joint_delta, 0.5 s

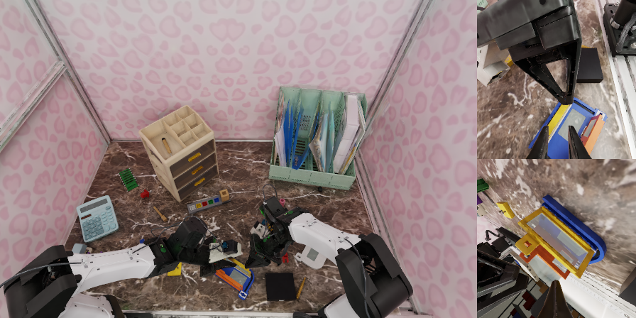R joints 31 88 47 -45 -44 37, 157 -75 88, -31 63 -71, -18 -78 -60, 0. L joints -51 82 35 5 27 26, 162 -23 104, 5 -79 -61, -100 -3 -4, 22. Camera -103 -57 912, 63 2 -77, 1 -100 -1

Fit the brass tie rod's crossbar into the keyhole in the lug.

R437390498351628505523 L471502406790341296501
